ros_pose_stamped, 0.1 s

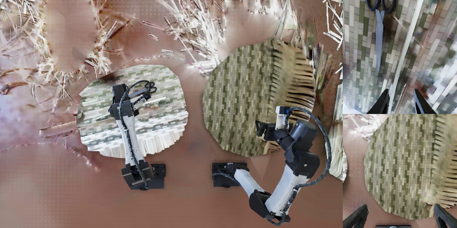R 275 -278 306, 46 0 -89, -1 -100 -1, 93. L 342 315 106, 7 -4 -100, -85 -53 -4, 37. Camera 314 222 1143, 0 -10 -99, 1 -99 10
right_pose: {position: {x: 0.2754, y: -0.2779, z: 0.3064}, orientation: {x: -0.971, y: 0.006, z: -0.239, w: 0.002}}
right_gripper: {position: 0.0932}
left_pose: {position: {x: 0.3417, y: 0.3153, z: 0.1058}, orientation: {x: 0.873, y: -0.486, z: 0.041, w: 0.001}}
left_gripper: {position: 0.0366}

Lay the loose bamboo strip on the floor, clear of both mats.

left_pose: {position: {x: 0.3435, y: 0.3159, z: 0.0790}, orientation: {x: 0.824, y: -0.566, z: 0.003, w: 0.005}}
left_gripper: {position: 0.0355}
